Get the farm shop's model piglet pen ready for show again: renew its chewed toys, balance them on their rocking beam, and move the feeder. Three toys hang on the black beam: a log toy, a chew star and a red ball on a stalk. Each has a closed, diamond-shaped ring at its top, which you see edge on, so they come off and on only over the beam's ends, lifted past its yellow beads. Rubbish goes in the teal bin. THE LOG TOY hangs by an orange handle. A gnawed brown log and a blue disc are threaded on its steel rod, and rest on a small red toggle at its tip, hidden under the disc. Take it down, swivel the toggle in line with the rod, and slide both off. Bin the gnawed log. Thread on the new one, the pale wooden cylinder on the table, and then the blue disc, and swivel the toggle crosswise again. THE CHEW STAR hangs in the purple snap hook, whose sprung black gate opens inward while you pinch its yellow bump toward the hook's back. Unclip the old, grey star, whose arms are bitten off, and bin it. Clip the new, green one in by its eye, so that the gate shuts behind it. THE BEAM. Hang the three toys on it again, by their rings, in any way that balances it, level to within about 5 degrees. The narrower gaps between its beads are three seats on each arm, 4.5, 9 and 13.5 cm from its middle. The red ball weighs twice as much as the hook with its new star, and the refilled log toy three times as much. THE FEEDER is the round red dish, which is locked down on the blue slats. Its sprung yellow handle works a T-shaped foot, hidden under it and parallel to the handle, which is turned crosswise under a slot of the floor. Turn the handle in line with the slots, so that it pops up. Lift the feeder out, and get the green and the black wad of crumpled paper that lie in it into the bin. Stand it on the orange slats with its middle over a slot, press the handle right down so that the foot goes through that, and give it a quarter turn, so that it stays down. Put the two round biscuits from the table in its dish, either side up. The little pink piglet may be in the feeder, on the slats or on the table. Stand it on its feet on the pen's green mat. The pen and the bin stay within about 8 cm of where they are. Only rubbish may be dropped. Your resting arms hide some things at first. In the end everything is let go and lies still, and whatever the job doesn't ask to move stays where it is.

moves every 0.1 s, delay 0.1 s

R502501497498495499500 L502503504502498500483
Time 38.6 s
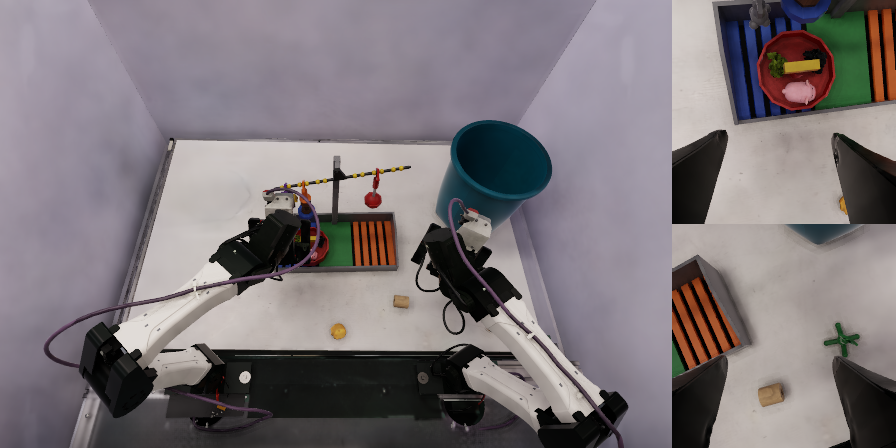C561 R567702339524562575591512461085 L475708347514569571599488492084

R505502493497489497500 L505505507504496501484
R516503484496480495500 L512518512505493503488
R525501477496472494500 L519528518508490505500
R536498472498468493500 L523537520508489507500
R541496470499464492500 L523539520509488508500
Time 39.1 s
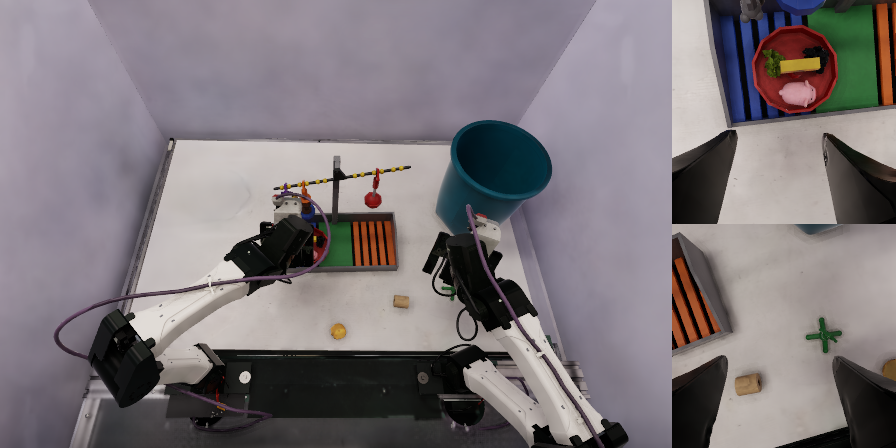C561 R575704334517565574595509471085 L478716348509570571600494494068

R539498472499464490500 L517528518509490505500
R532499475499463490500 L512517515508492503500
R518500484498468493500 L505503512508493500500
R510496491500475496500 L502495511508494499500
R498490500502480497500 L502493509507495499500
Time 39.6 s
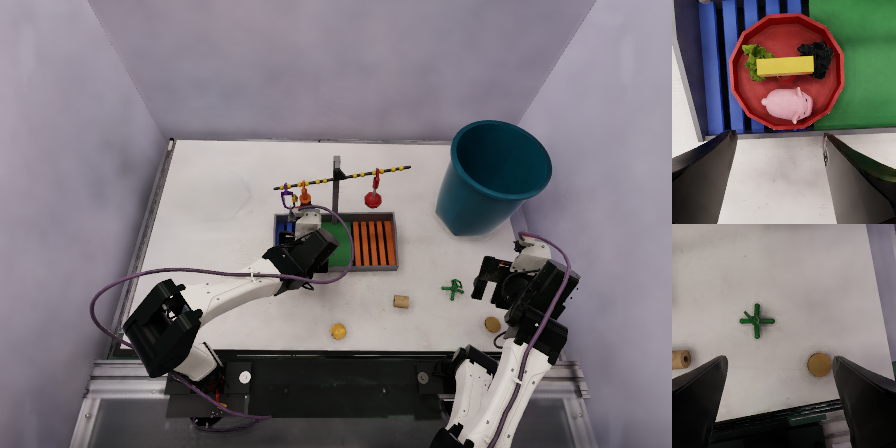C561 R597705322511567573599502484085 L484728350499569572600503499068

R494486504505485497500 L501493508506496499500
R492486505505488497500 L500494507505496500500
R493486504505492497500 L501495507505497500500
R495486504505494498500 L501495506504497500500
R496486504504495498500 L501496505503498499500
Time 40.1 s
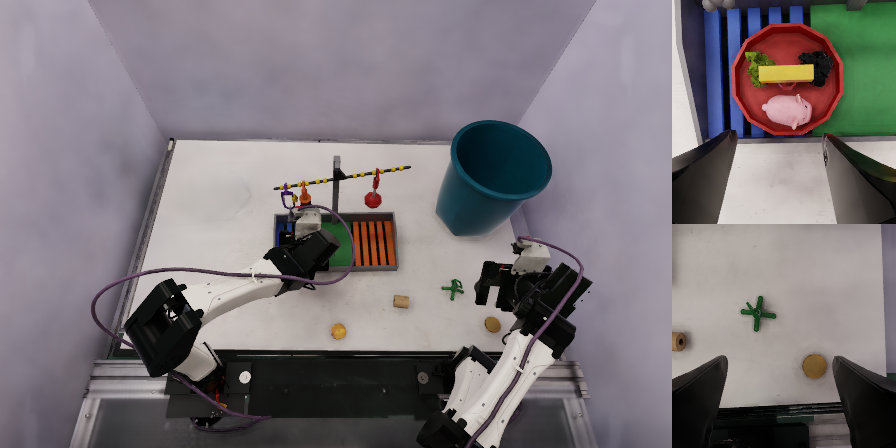C561 R597705321503568574600501496085 L484728351498567574600502501068

R497488504504496498500 L501496503
R498493503503497499500 L501496502
R499498501 L501497501
L501498500
L501498500
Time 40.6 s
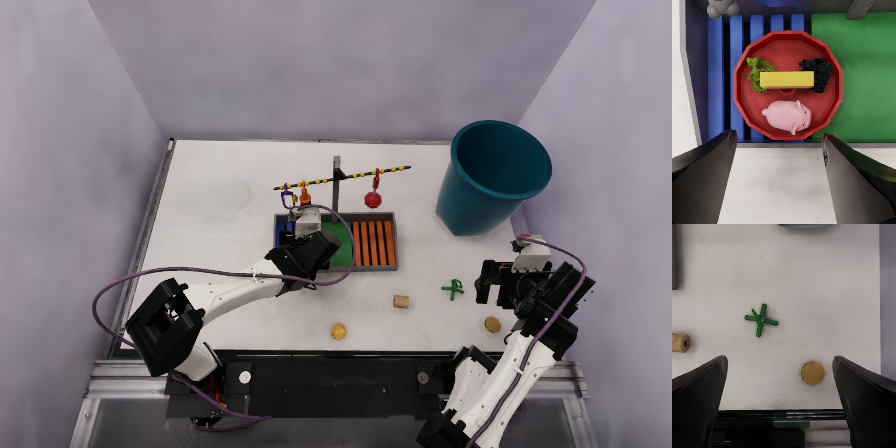C561 R596702323500564576600499501085 L484727352496565576600502503068

L501498500
L501498500
L501498500
L501498500
L501498500
L501498500
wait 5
L504503504500504499500
L509506508501508498500
L511516513501513498500
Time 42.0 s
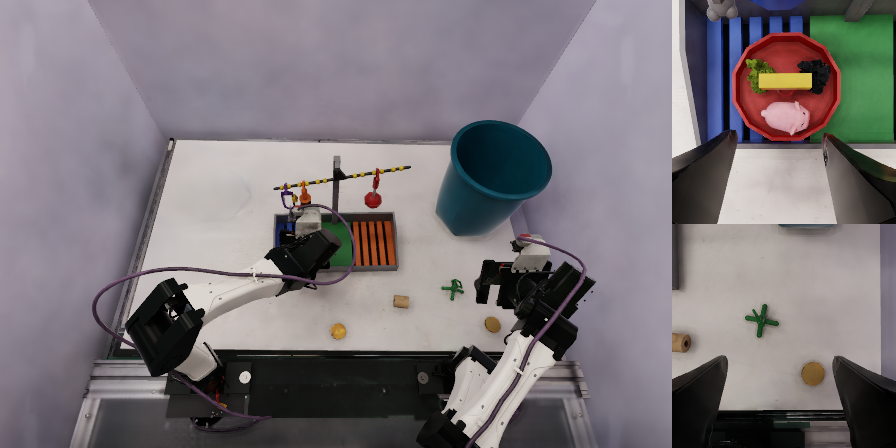C561 R596702323500564577600499501085 L484727352497565576600501503068

L510526515501516500500
L501536512499514503500
L497540507497512505500
L498530503497509504500
L499520501498507502500
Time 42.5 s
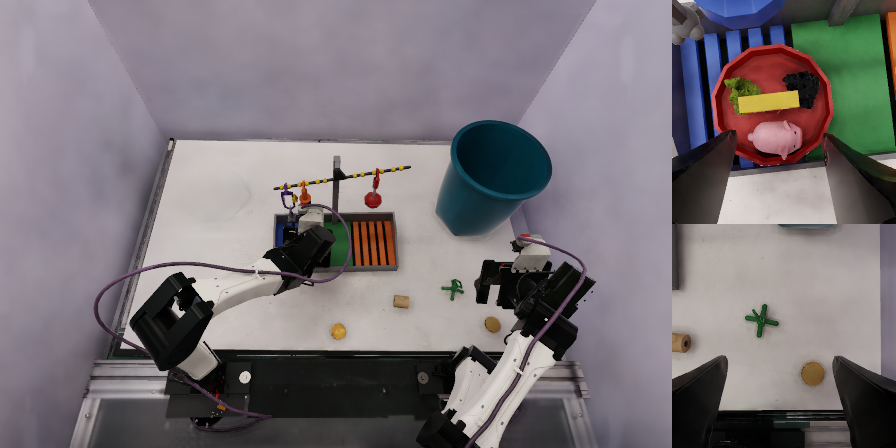C561 R596702323500564577600499501085 L486732357507564577600500491068

L500513499498505501500
L498513498498504502500
L496514497497503503500
L496515497497503503500
L496514497497502502500
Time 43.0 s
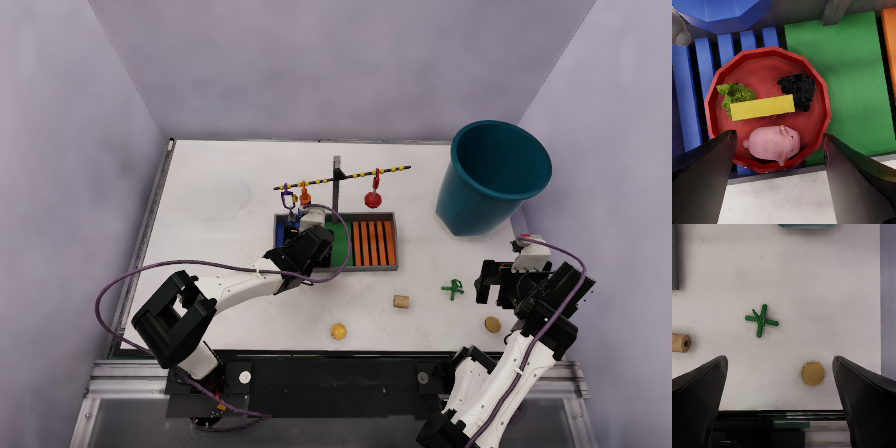C561 R596702323500564577600499501085 L487733358510564576599500488068

L497511497498501502500
L499505498
L500502498
L500502498
L500502498
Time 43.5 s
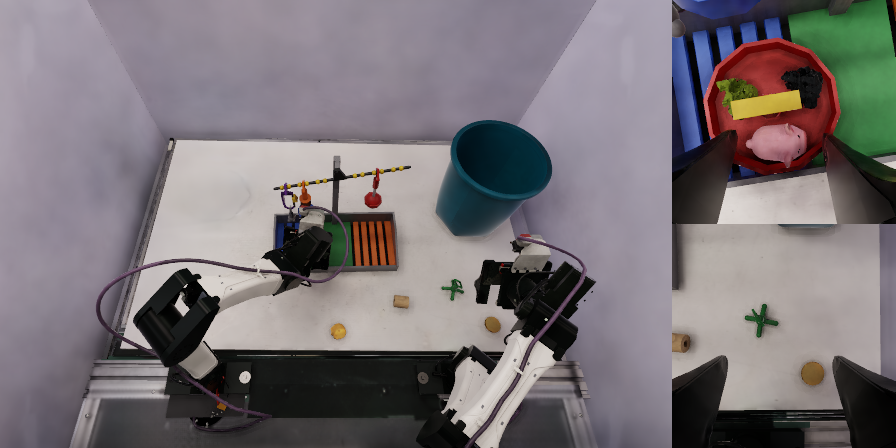C561 R596702323500564577600499501085 L486736357509565575599501487068

L500502498
L500502498
L499502499
L499502499
L499502499
L499501499
L499502499
L499501499499500500460
L499501499499500500460
L499500499500500500460
L500499500500500500460
L500499500500500500460
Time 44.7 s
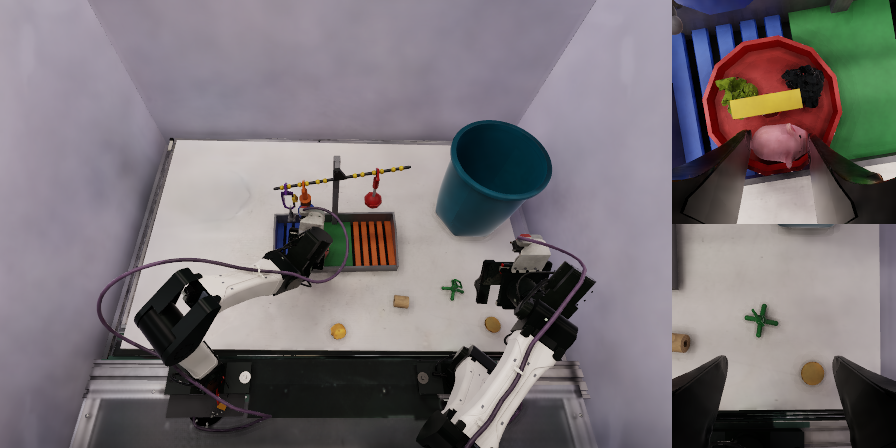C561 R596702323500564577600499501085 L486737357509565575599501487044

L499499500500500500460
L498496498499500501490
L497493497
L495486493498498502490
L493479490498497502490
L495472488498488502490
L500465489500480501490
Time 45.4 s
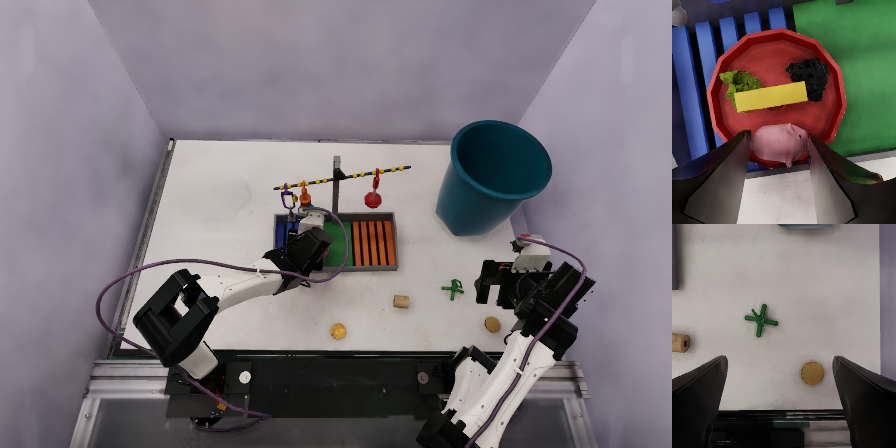C561 R596702323500564577600499501085 L484736356507568573599503488044

L516458497503469501490
L526459503505460500490
L532482509505454501490
L528505510505451502490
L517520508504459503490
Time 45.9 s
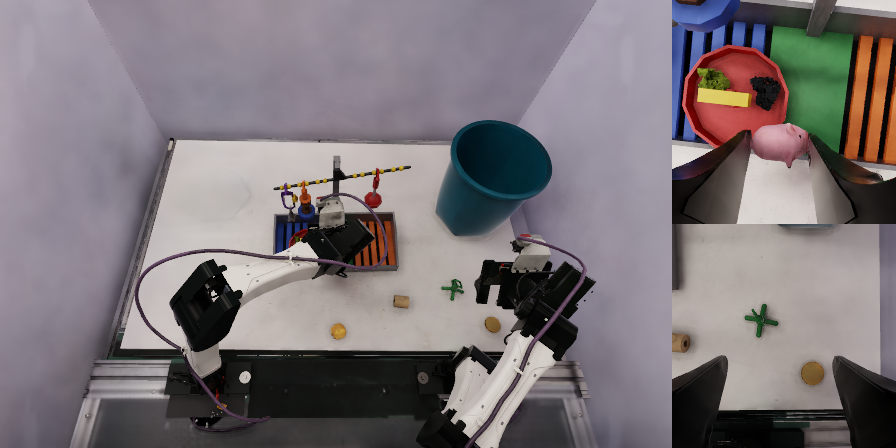C561 R596702323500564577600499501085 L500726357485568572598500520044

L511522507505468503490
L499515505506481502490
L496506506507489501490
L494500505507495501490
L493500504506497503490
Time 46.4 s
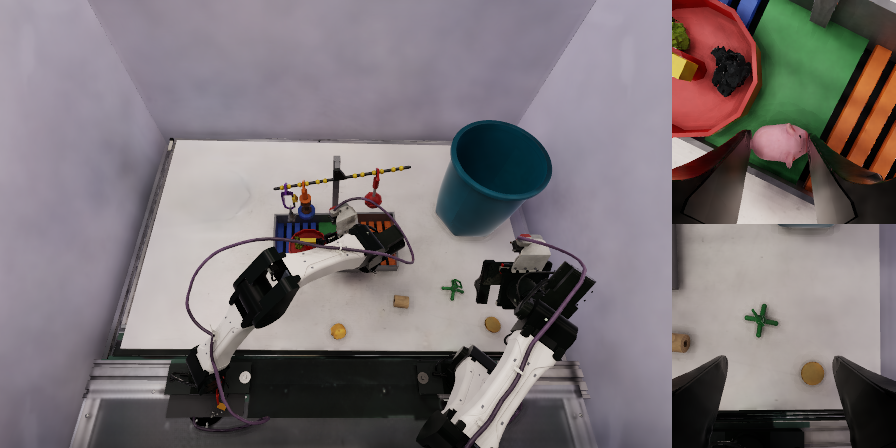C561 R596702323500564577600499501084 L506738358464569563588501548044

L493499504505498504490
L495497504505499503490
L495497504505499503490
L495497504505499503490
L495497504504499503490
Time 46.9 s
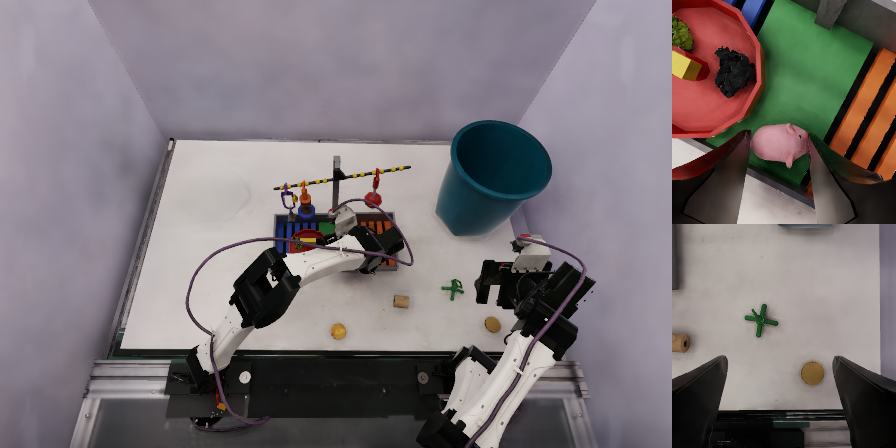C561 R596702323500564577600499501084 L506739358463568564587501549044

L495497504504499503490
L496497503503499503490
L497497503503499502490
L498497502
L499498502
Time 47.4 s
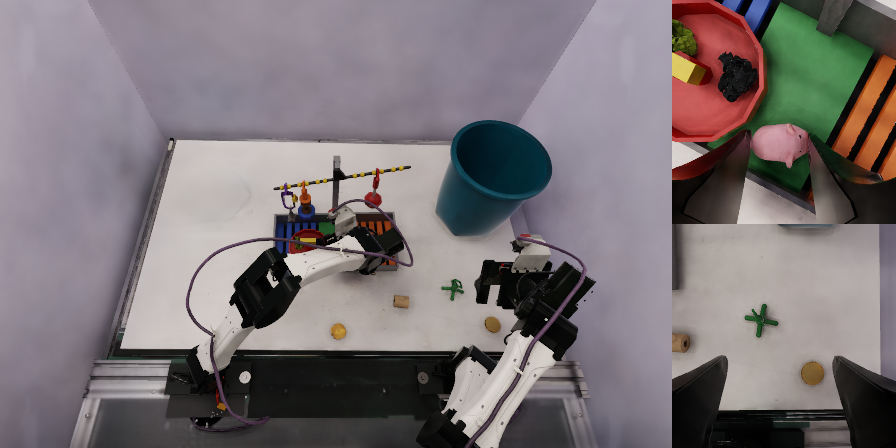C561 R596702323500564577600499501084 L505739359462565565587501549044

hold
hold
hold
hold
R500500500500500500460 L501500499500500500521
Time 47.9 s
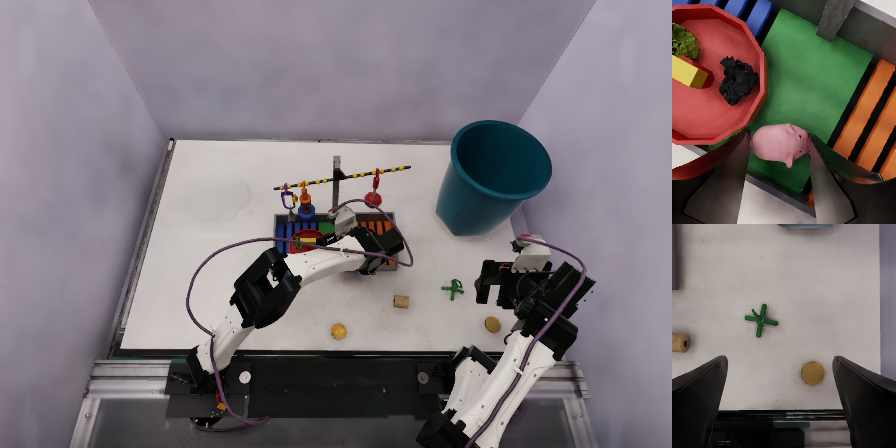C561 R596702323500564577600499501084 L505738359461564566587501550044

R500501500500500500460 L501499499500500500521
R500501500500500500462 L501499499500500500520
R500500500500500500489
R500500500500500500493
hold
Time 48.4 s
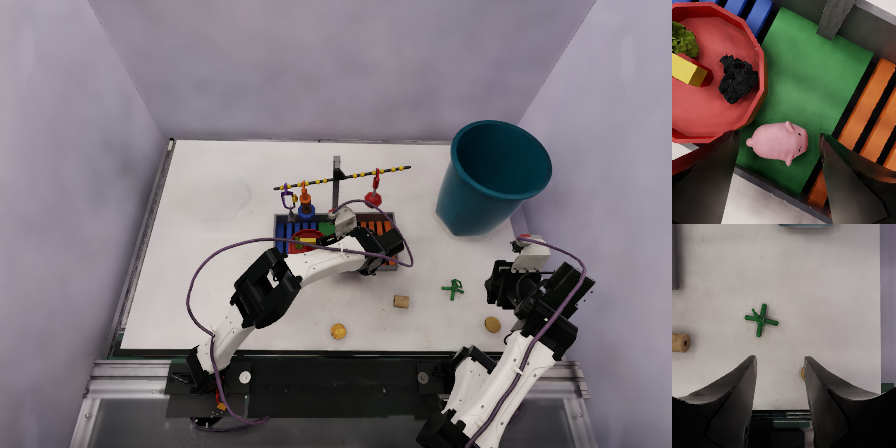C561 R596702322500564576600499501036 L505739359461564566587501550063

hold
hold
R495500501501499500500 L500493497499500501500
R489499502501497501500 L499488494
R473499506504492501500 L501479490
R460499510506487501500 L503472487499500501500
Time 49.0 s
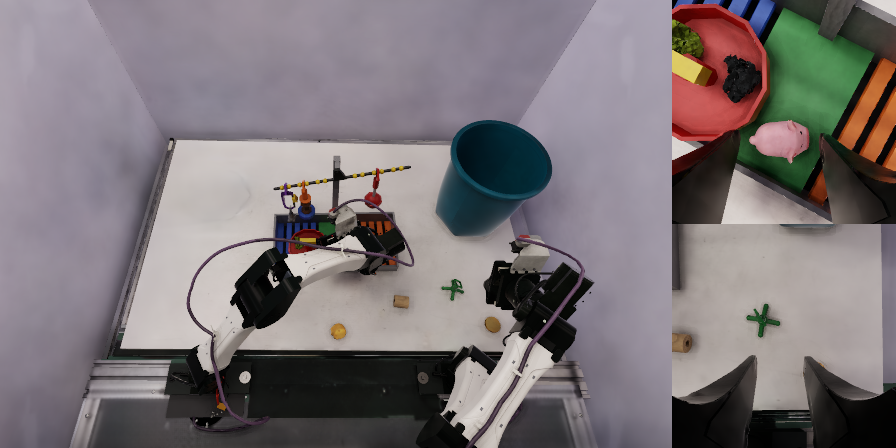C561 R594702323499564577600499502036 L504737358460564566587503550063

R445500515509481501500 L507464487500501499500
R440498519511479502500 L509460489501502497500
R436498523511477503500 L486467487501505497500
R435496526512477504500 L465471485501508497500
R434495529513477505500 L443470481501511497500
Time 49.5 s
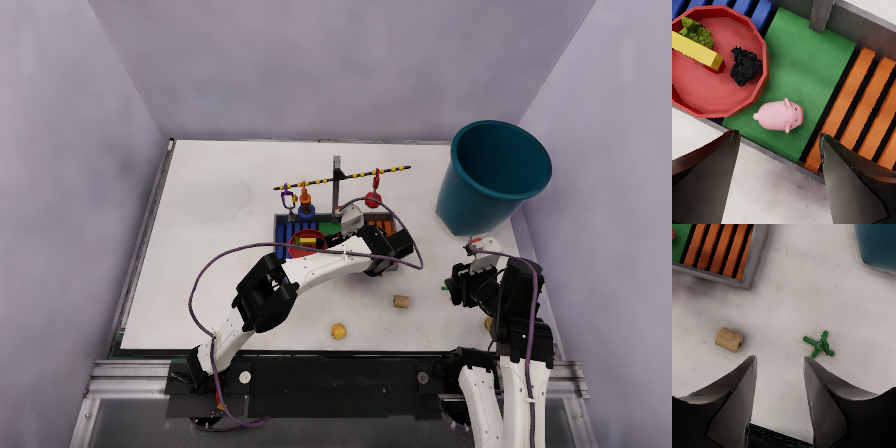C561 R569704326470557576593500536036 L505730353461564566588505547063

R433495532514477506500 L440463483502513495500
R432496534513476506500 L441463487503514493500
R431496535513475506500 L442471487501514494500
R430495535513474507500 L442480484499516496500
R429495535514473508500 L443484481498517497500
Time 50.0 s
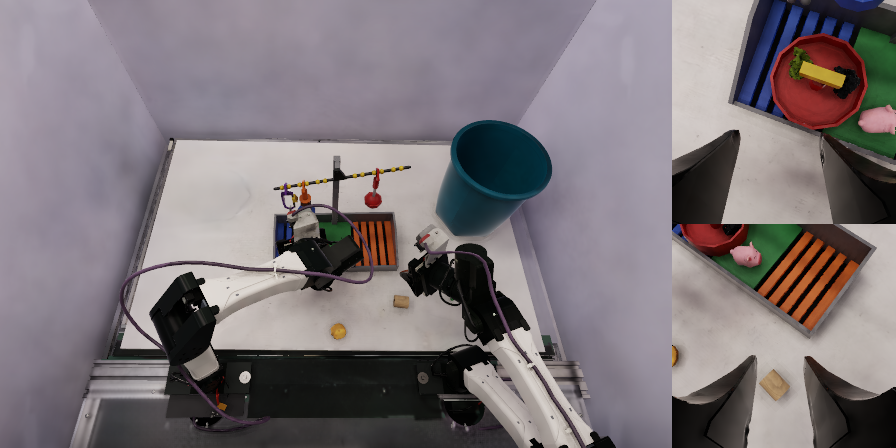C561 R543708335442550565575501566036 L477719344468563571593506537063

R427496533513471509500 L444485479497518497500
R427496531514469509500 L446486479497520497500
R428496531513468509500 L449487479496521497500
R427488533515467511500 L450489478496523497500
R426482537516467512500 L454490478496526497500
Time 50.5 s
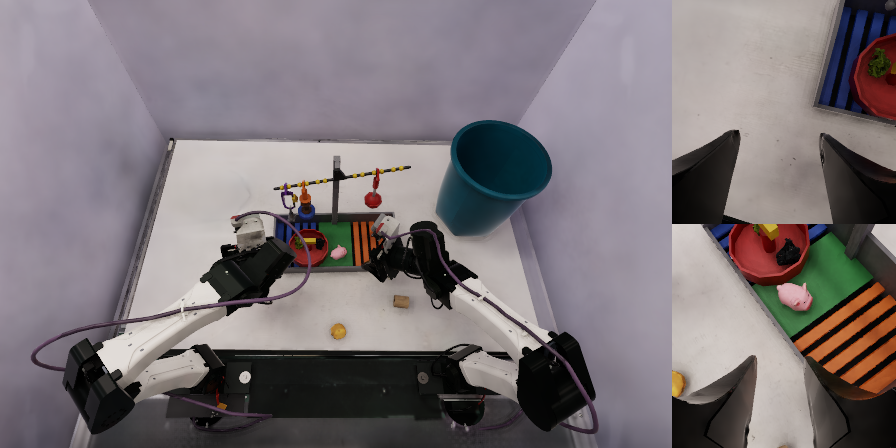C561 R520720345423548542551508586036 L450711336477565573597505525063

R426485536515467512500 L457491477496529497500
R433489533513470511500 L459491478498530498500
R439493530511473510500 L460491479499531499500
R454492523510479508500 L464492483500530499500
R465490516509484506500 L470489487502530498500
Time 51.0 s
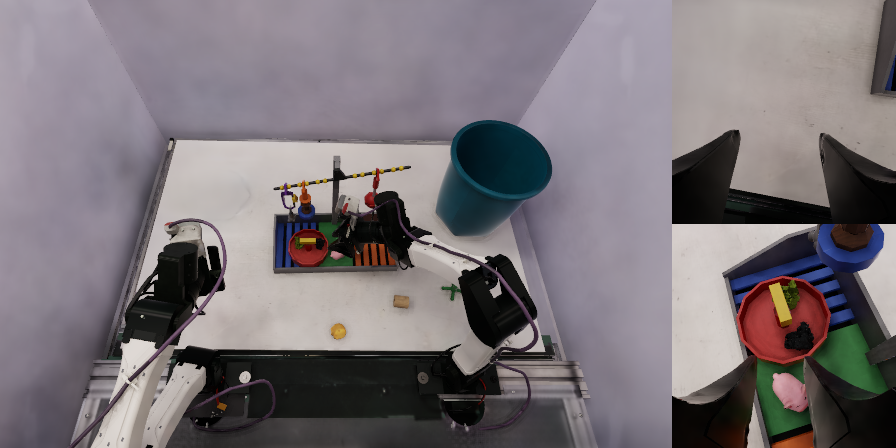C561 R497723359409538518523507597036 L422705327485566573598502518063

R478487507508489505500 L482487496504526498500
R485486502507492504500 L491481504508522498500
R489488499506494503500 L505483511510520500500
R490490499506495502500 L511485512510517500500
R490490500506495502500 L512486512510514501500
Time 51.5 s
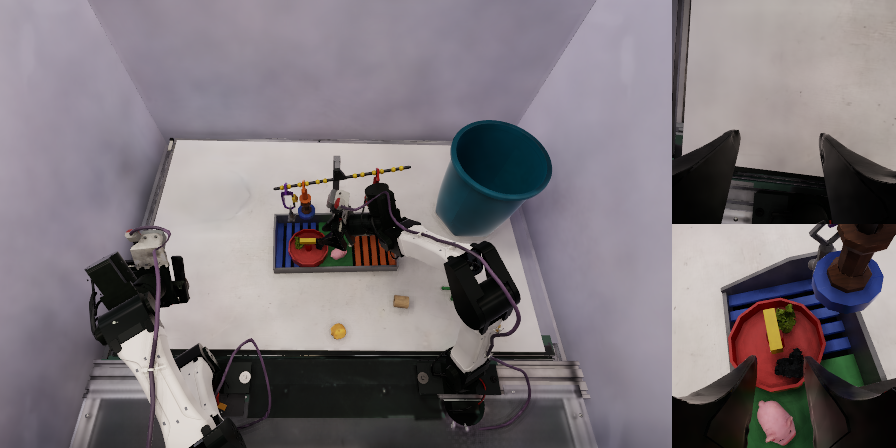C561 R492723362407535513515505599036 L409705321491571569599500512063

R490490500505495502500 L510486512510511501500
R492491501505496502500 L508486512510510501500
R495494501503497502500 L507486512510509501500
L506487512509508500500
L505489511508506500500
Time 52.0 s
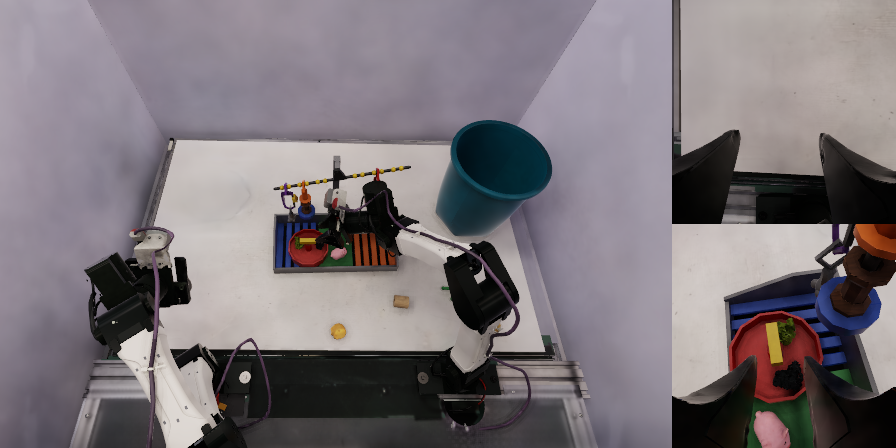C561 R490720362406532510511500599036 L411704321497570571600500504063

L503491509507504500500
L501494506505502500500
L500497503
hold
hold
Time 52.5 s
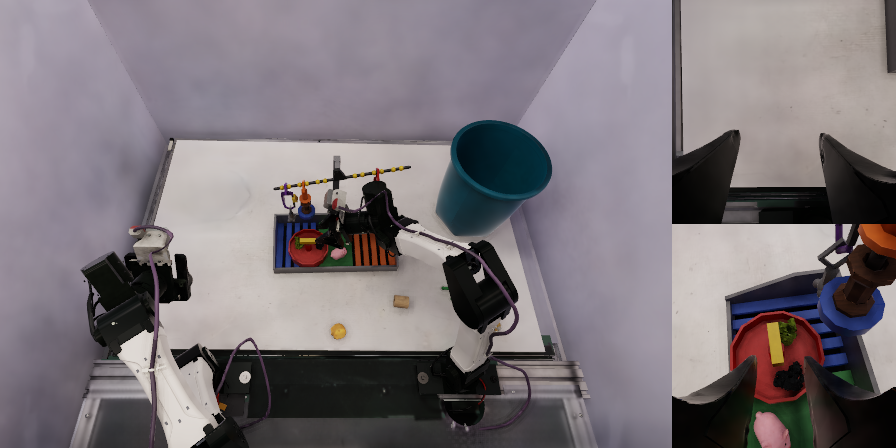C561 R490720362406532510510500599036 L412701324501565576600500499063

L500502499
L500503498
L500503498
L500503498
L500503498
L500503498
L500503499
L500503499
R496503501 L500503499
R491506502501502500500 L500503499
R485512501 L500503499
R479518499 L500503498
R480521498499501499500 L500502499
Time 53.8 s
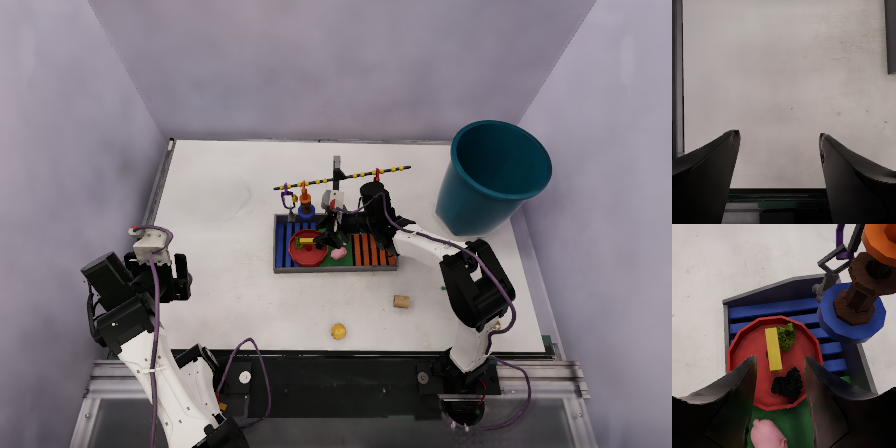C561 R487722362405531510510499600036 L412701324500564577600500499063

R483520498 L500502499
R491512500 L500502499
R495504502 L501502499
R498500503 L501502499
R499501502 L501502499
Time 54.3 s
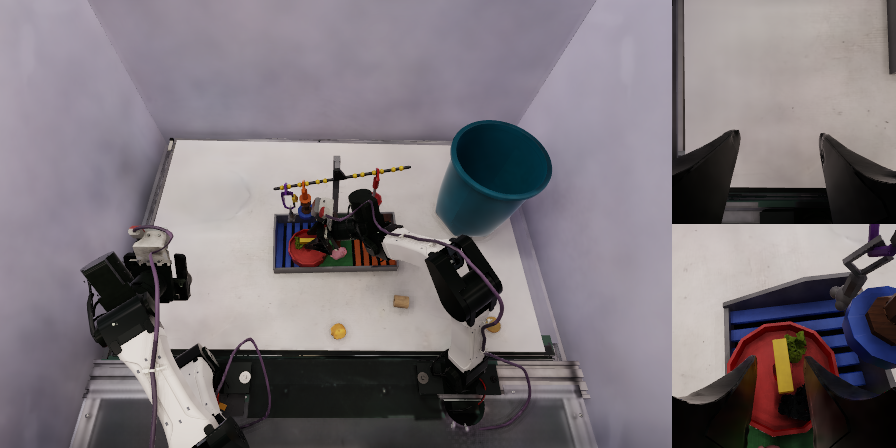C561 R482727361406532509509499600036 L412701324500565576600500500063

R499502501
R500502501
R500502500
R500503500
R500502499
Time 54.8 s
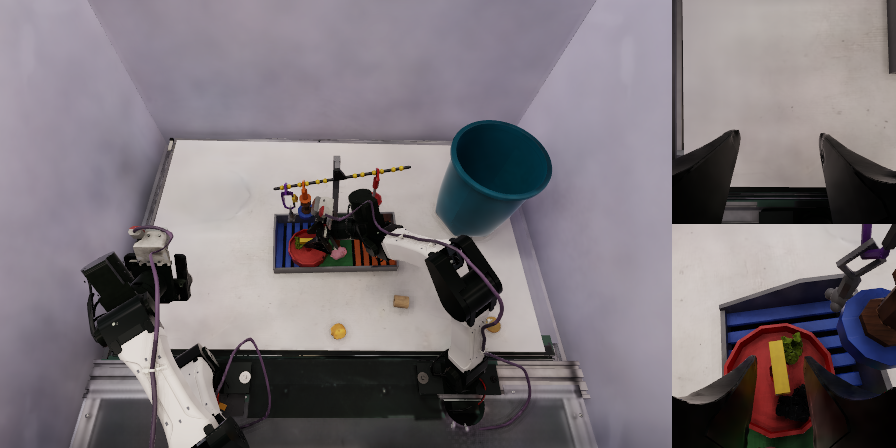C561 R482727362406532510511499599036 L412702324500565576600500500063

R500502499
R500502499
R501502499
R501502499
R501502499499500499464
R501502499499500500464
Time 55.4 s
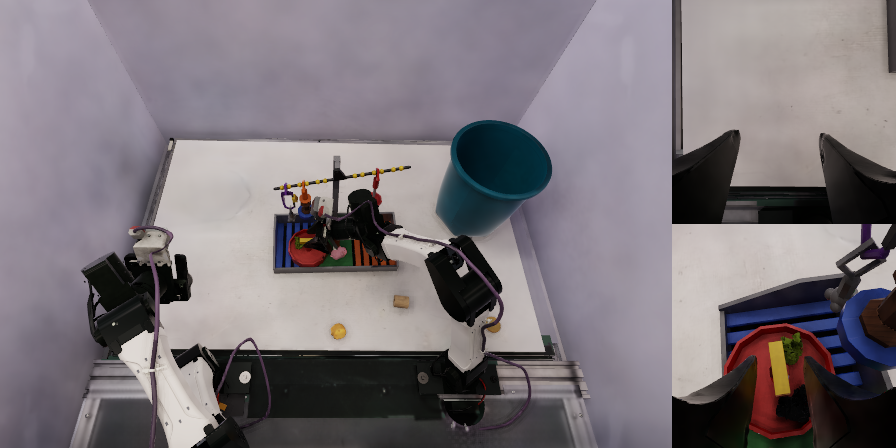C561 R482727362406532511511499599030 L412702324500565576600500500063

R501502499499500500477
R501502499499500499489
R501502499500499499489
R501502499500499499489
R501500504500506500490
R501499509501512500490
R503499511501524500490
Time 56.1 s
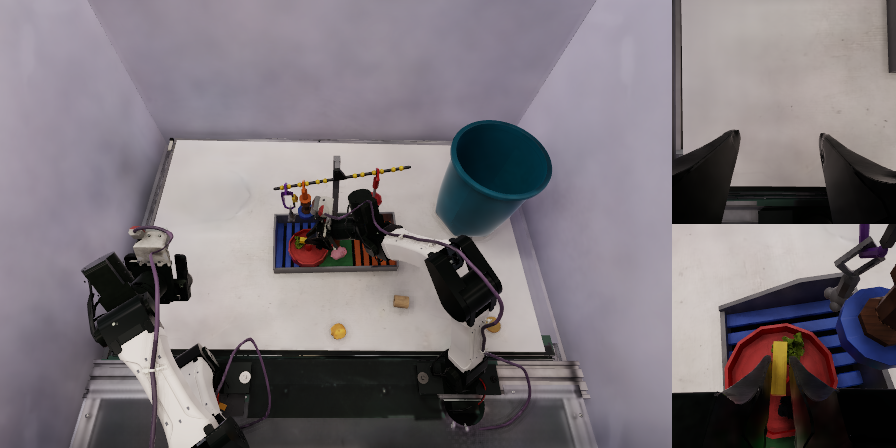C561 R482727362406532512512501599012 L412702324500565576600500500063

R504498512501534501490
R507497511501542501490
R509498511500546500490
R511499509500547500490
R513501508499547500490
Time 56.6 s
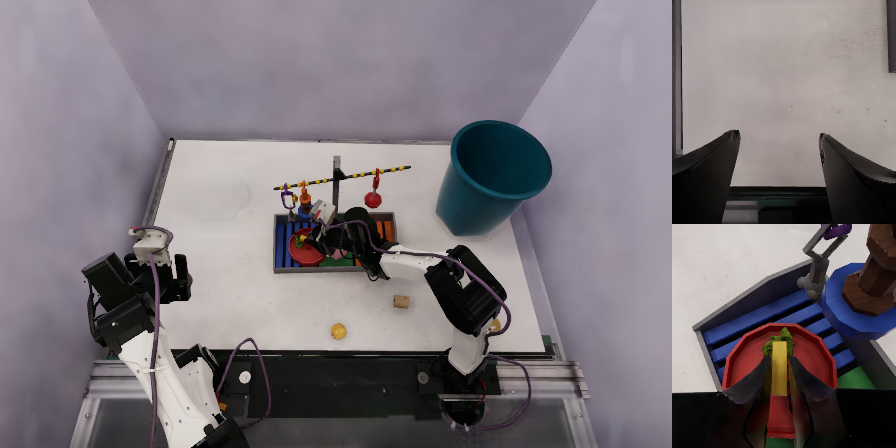C561 R482728363414532540542500591012 L412702324500565576600500500063

R515502507499547500490
R517504506499547499490
R519505504499547499490
R519507503499547498490
R518508502498546497490
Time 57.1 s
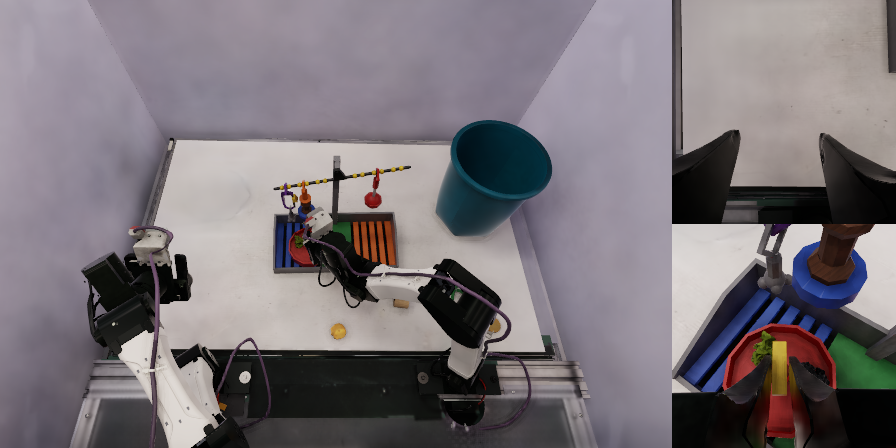C561 R484727364448531579583498555012 L412702324500565576600500500063

R516508501498545497490
R514507500498538497490
R512507499499531498490
R508506499499522499490
R504504499499517499490
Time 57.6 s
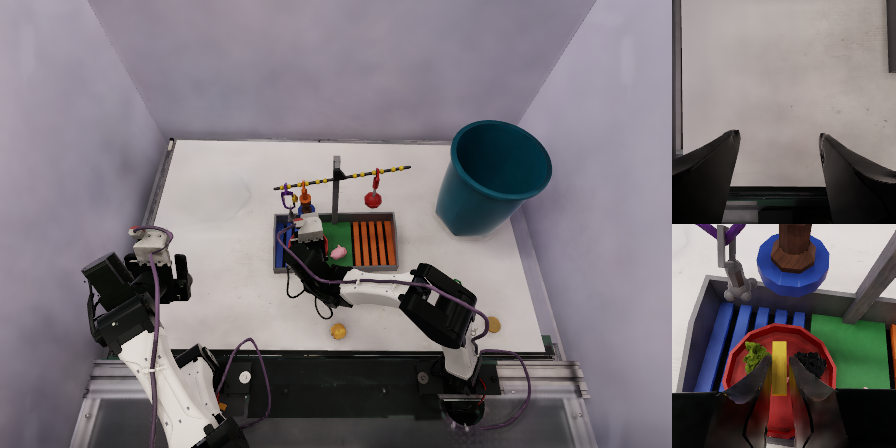C561 R485727364486531594599497516012 L412702324500565576600500500063

R503504499499511499490
R503504499499507499490
R503504498499504499490
R503504498
R502504498
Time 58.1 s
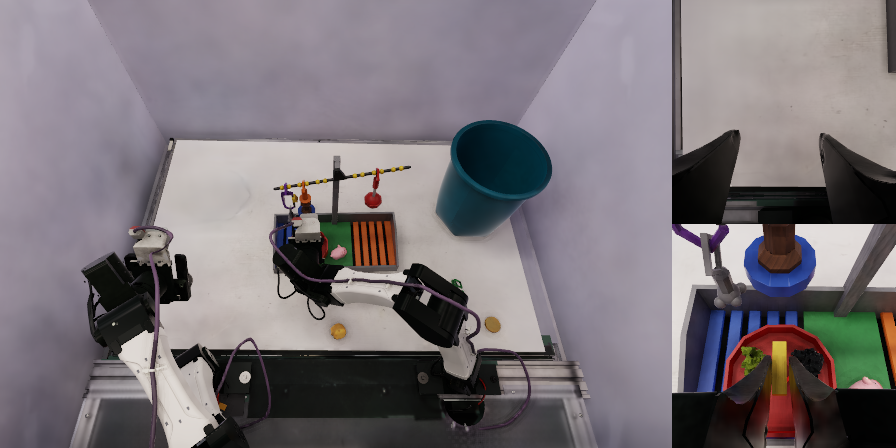C561 R485727364496531595600498505012 L412702324500565576600499500063

R502505498
R502505498
R502505498
R502505498
R502504498
